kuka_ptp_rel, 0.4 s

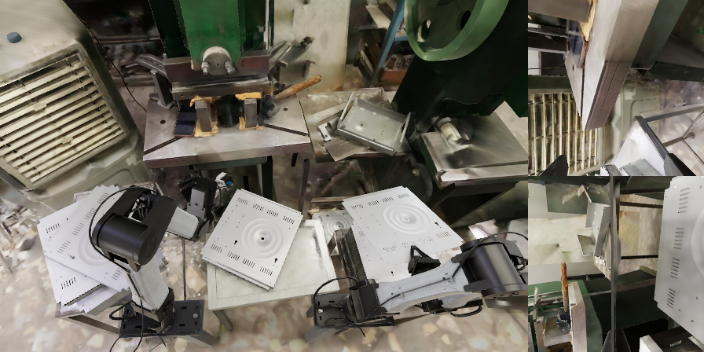R joints -87 121 24 32 -68 21, 169 -488 -16, 93 -11 -35, -35 -5 -93, 2. L joints -23 103 29 41 -35 56, 388 192 53, 85 27 -45, -36 -34 -87, 70. Camera -123 0 880, 54 -3 -84, -4 -100 1

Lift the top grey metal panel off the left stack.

R: PTP_REL {A1 -8.13, A2 9.64, A3 4.69, A4 -4.27, A5 -2.87, A6 -8.45}
R: GRIP(0.0)
L: PTP_REL {A1 -2.89, A2 3.18, A3 5.81, A4 -11.22, A5 -9.13, A6 -10.12}
L: GRIP(70.5)
